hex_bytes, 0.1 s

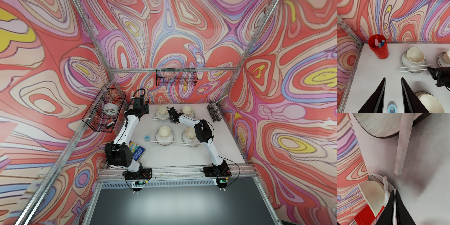R 30 843 640, -16 77 62, 10 63 -77, 3. L -210 618 566, -3 64 77, 100 -1 4, 30. Camera 882, 0 76 64, 100 0 0

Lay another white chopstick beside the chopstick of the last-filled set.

800801808800800800FFF800800800800800800AC0
